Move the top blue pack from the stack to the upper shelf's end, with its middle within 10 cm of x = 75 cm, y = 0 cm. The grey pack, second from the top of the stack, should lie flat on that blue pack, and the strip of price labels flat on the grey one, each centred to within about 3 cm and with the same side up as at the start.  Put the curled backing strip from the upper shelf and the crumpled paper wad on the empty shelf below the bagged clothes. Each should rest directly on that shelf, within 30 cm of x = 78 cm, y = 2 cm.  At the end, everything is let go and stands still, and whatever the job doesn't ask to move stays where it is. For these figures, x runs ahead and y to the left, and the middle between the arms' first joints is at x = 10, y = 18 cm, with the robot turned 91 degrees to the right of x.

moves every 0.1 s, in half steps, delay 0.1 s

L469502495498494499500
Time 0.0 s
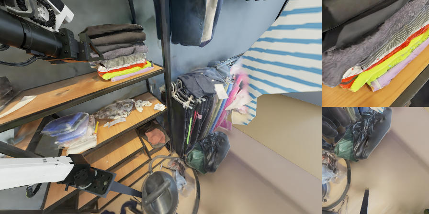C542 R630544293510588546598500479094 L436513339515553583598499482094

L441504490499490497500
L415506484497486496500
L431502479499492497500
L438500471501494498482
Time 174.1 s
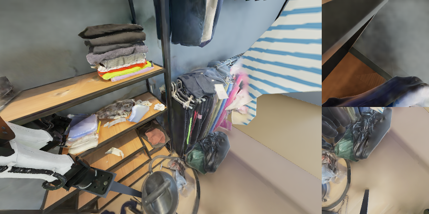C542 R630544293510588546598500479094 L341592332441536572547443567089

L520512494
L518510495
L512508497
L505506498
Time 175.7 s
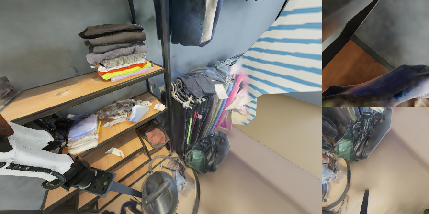C542 R630544293510588546598500479094 L342596332444539573545441567089

L476484533512498499500
L478480534512500497500
L478476534512500499500
L478474534513502500500
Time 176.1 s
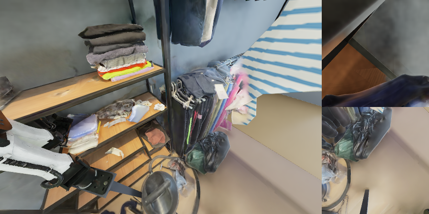C542 R630544293510588546598500479094 L340597334444539573542437565089

L481478535513502500500
L484480534512502499500
L486482529509502500500
L488482525506504501500
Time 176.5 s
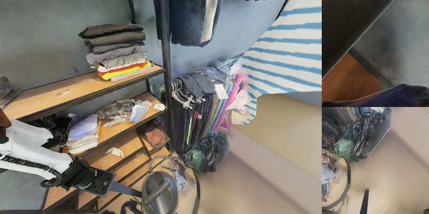C542 R630544293510588546598500479094 L338596336444536574541434563089

L492486523504504502500
L492486523
L491488520
L491488520
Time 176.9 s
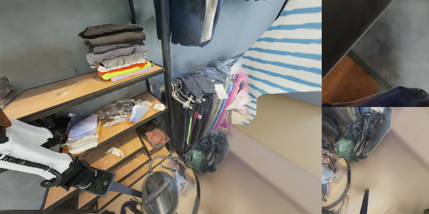C542 R630544293510588546598500479094 L338595337444536575541433562089

L494490517
L499498511
L502502505
hold
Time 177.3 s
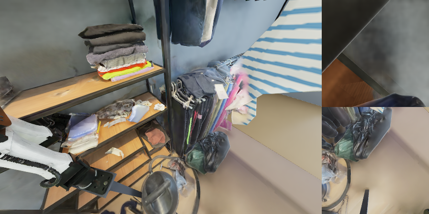C542 R630544293510588546598500479094 L337593339445534576542433561089

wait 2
L503502493496500503500
L508504488494500504500
L511506481490500507500
L516506474487500509500
L519508469484500510500
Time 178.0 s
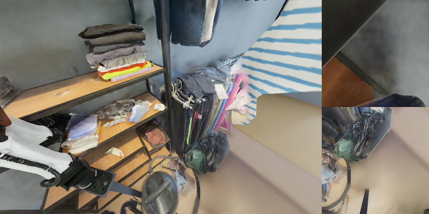C542 R630544293510588546598500479094 L337593340445534576543433561089

L523516464482498509500
L525524461482496505500
L526528459483496503500
L519526465486496502500
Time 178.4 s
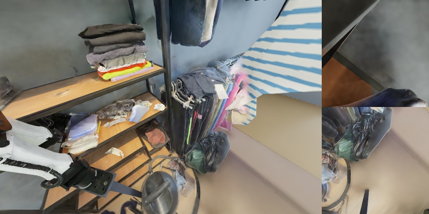C542 R630544293510588546598500479094 L339591338445533576548437562089

L516524466488496501500
L514524465488494501500
L516522466488496501500
L518518466488496501500
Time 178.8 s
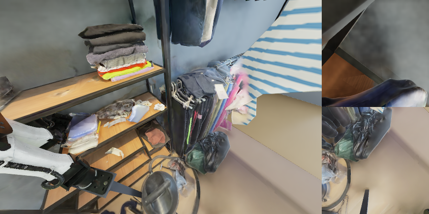C542 R630544293510588546598500479094 L341591336445533576549439562089

L517518464488496501500
L517524464489494499500
L513528467489494499500
L508530468488494497500
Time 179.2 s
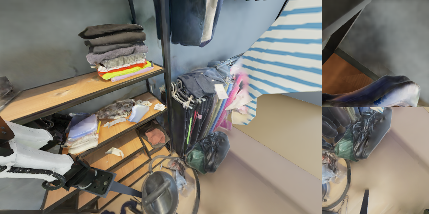C542 R630544293510588546598500479094 L343590335444532577550440562089

L506526472489494499500
L504524473489494499500
L504522473491494500500
L502520477492494498500
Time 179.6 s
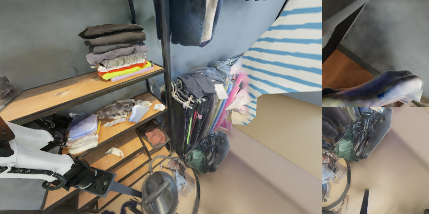C542 R630544293510588546598500479094 L343592334444534576550440563089

L500514485494496499500
L500506491
L498504495
hold
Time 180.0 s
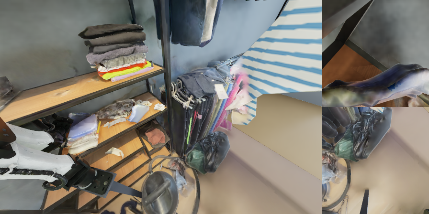C542 R630544293510588546598500479094 L344593332443536574549442565089

hold
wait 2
L497494507504498502500
L492488512508496506500
L487484518512496508500
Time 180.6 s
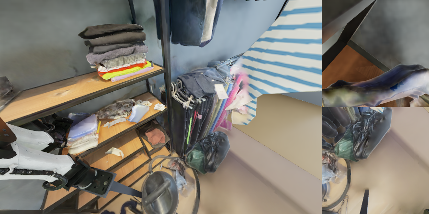C542 R630544293510588546598500479094 L343594331442536573548443566089

L485478524515496511500
L485468528518496513500
L486458531521496516500
L483460532519498511500
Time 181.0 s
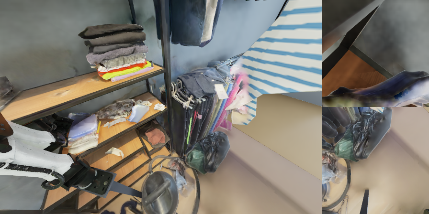C542 R630544293510588546598500479094 L341594332439533572548443567089

L483466536515502507500
L480470537512504503500
L477466544510506502500
L477464549510506502500
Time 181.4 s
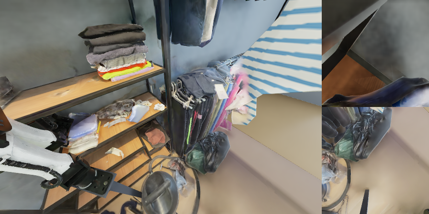C542 R630544293510588546598500479094 L340594334438531572548442566089

L483470547508508502500
L488482541505508498500
L496494533503510495500
L501498531503514495500
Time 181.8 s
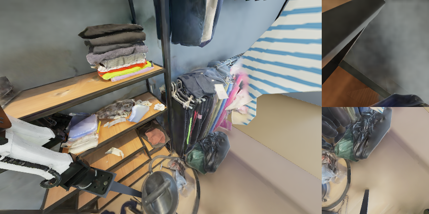C542 R630544293510588546598500479094 L337591338439529573550442565089

L505500531503518495500
L508502530503522495500
L508496530504520497500
L502490525503514499500
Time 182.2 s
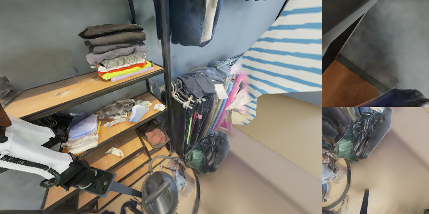C542 R630544293510588546598500479094 L338593339443532576551441563089

L498486523504512502500
L496486522504510502500
L496484522504508502500
L494484522504508502500
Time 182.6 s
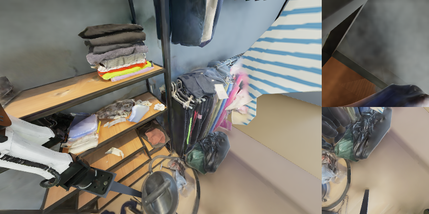C542 R630544293510588546598500479094 L339594340445533577552441562089

L496488518504506502500
L501496512
L504500506
L503500504
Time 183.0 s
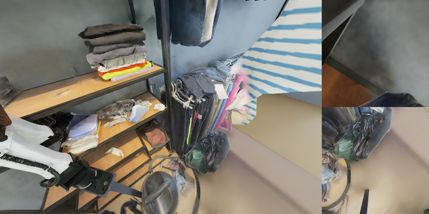C542 R630544293510588546598500479094 L338592342447531579554441560089

L503500504
L502500505504500495500
L504498506509496491500
L504498506511494485500
L504496506515490483500
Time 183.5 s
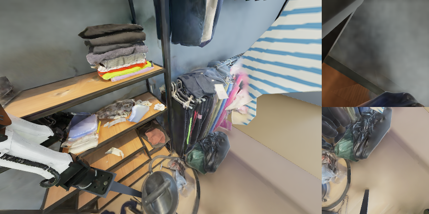C542 R630544293510588546598500479094 L338592342447531579553440560089

L507496510513492486500
L510496511509494491500
L513496515507496494500
L517496517506498496500
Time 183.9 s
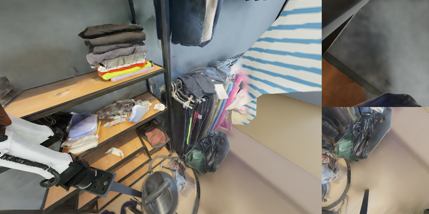C542 R630544293510588546598500479094 L338592342447531579548434558089

L510496511505496498500
L506494507504494500500
L502494505504494500500
L500494504504494500500
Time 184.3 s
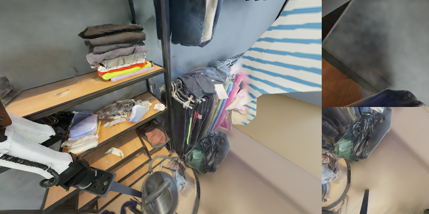C542 R630544293510588546598500479094 L340592344448532580547433557089

L499494502504494500500
L499492502504494502500
L501492503
L499494502
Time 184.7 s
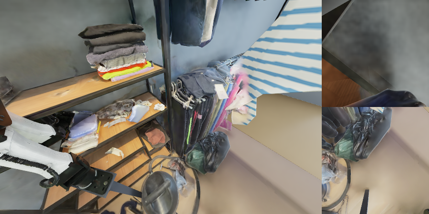C542 R630544293510588546598500479094 L340592344448531579546433558089

L500500500500500500500
hold
L501500498
L502500496
L503502495
L502502492
L502502490
L502502490
L503500484499498502500
L504498478496498503500
L505498471495498506500
L507496466494496508500
L511502457490496507500
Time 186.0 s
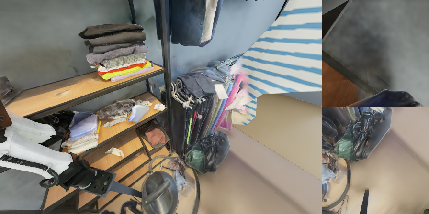C542 R630544293510588546598500479094 L341591344447530579547433557089

L510508450489494504500
L510514445488494503500
L510520445487494500500
L511526448487494500500
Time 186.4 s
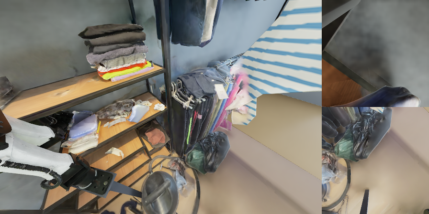C542 R630544293510588546598500479094 L342589340445529578549436559089

L511528452487496500500
L511530457485496500500
L510528459487496500500
L511524461487496500500
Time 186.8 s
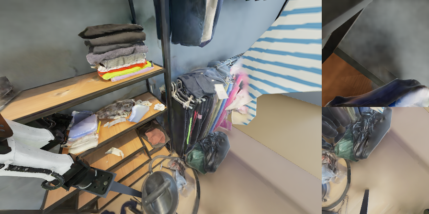C542 R630544293510588546598500479094 L342591336443532576549438562089

L510526459487496500500
L509524462487496499500
L509522467490498498500
L508522473492498498500
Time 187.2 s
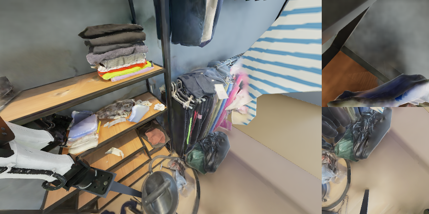C542 R630544293510588546598500479094 L343591333442533575549441564089

L509520476493498497500
L510520478493498497500
L510518478495498497500
L508514482
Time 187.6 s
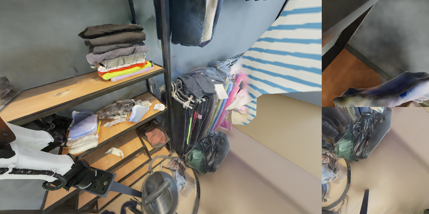C542 R630544293510588546598500479094 L343592332442535574548441565089

L503510488
L502504496
hold
hold
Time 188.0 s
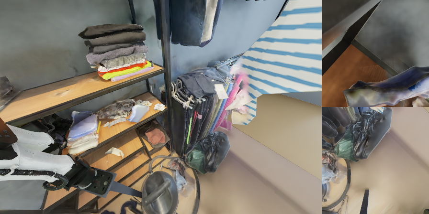C542 R630544293510588546598500479094 L343594330441537572547443567089

hold
L499490506499502511495
L498480510498500523495
L496470514497500534494
L490460517498496543494
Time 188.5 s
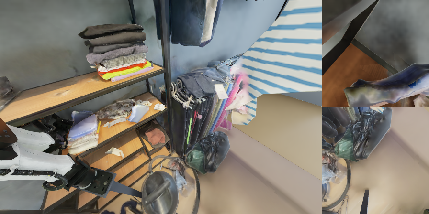C542 R630544293510588546598500479094 L344594330441536573550445567084

L485454517498494547494
L483452517497490549494
L484450515496488551494
L483448517495488553494
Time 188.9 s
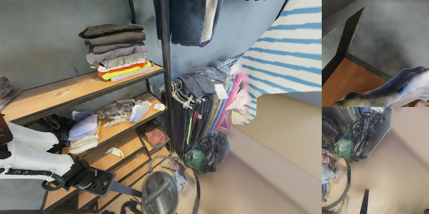C542 R630544293510588546598500479094 L345591333438528573559456568076

L486452516491488553494
L490456517487490551494
L501460522483492550494
L510466527482494549500
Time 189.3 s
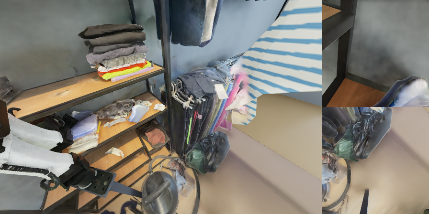C542 R630544293510588546598500479094 L345587337432518571567477570066

L530474534485496537500
L547476537490496526500
L533478524499492517500
L536480517500492513500
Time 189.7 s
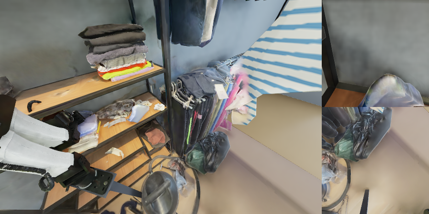C542 R630544293510588546598500479094 L353585344434515573574495567064

L544480514500492513500
L545480512499494511500
L554480507498496514500
L557482500494496517500
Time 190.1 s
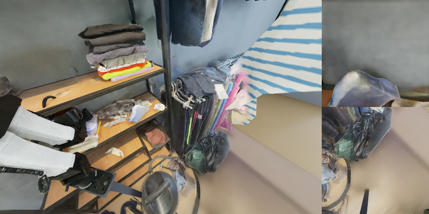C542 R630544293510588546598500479094 L362584348436513575576501565064

L558496498489496515500
L562500496488498512500
L561506491487498509500
L558510489489498506500
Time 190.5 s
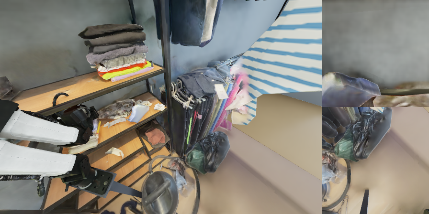C542 R630544293510588546598500479094 L374582350439511579579508560064

L561516487489500499500
L562518485489502495500
L560518484493504492500
L561520482493506488500
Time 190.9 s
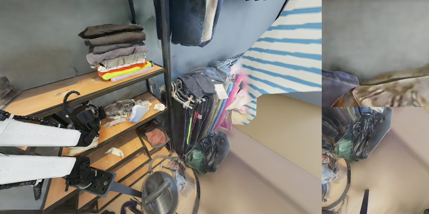C542 R630544293510588546598500479094 L388582350446513583584512553064

L567528480490510484500
L558526481490510484500
L559528481490514484500
L564532481487518485500
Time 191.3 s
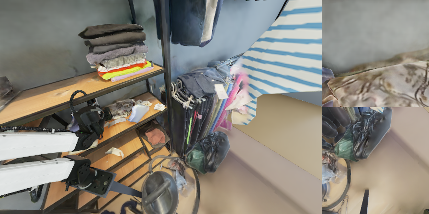C542 R630544293510588546598500479094 L400583349457517589590508542064

L549528485490514489500
L551524486489518490500
L559526488489522490500
L578524488487534490500
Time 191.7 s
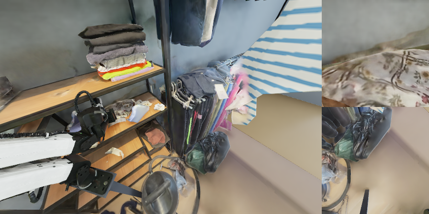C542 R630544293510588546598500479094 L409585347468523592595505532064

L582524490488538488500
L578520494487540490500
L579518497489542490500
L580516500488544492500
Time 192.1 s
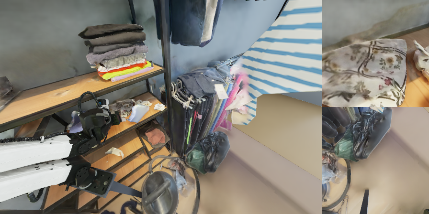C542 R630544293510588546598500479094 L420588346487528595599503512064

L582510503490546493500
L583508508491546496500
L583504512492548498500
L564494514497536496500
